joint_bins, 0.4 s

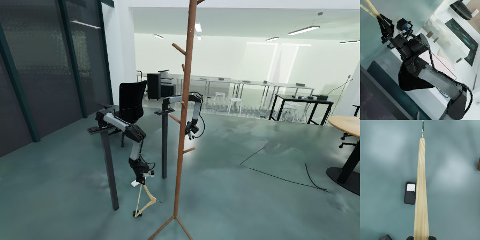R joints 23 198 93 27 -10 -32, 285 -157 431, 14 25 -96, 83 -55 -2, 12. L joints 32 166 71 -37 65 1, 270 298 703, 24 -92 -32, 71 -6 70, 59. Camera 1148 -680 1417, -63 67 -38, 71 70 5

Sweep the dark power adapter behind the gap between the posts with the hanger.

128 128 129 128 128 128 0 128 128 128 128 128 128 165
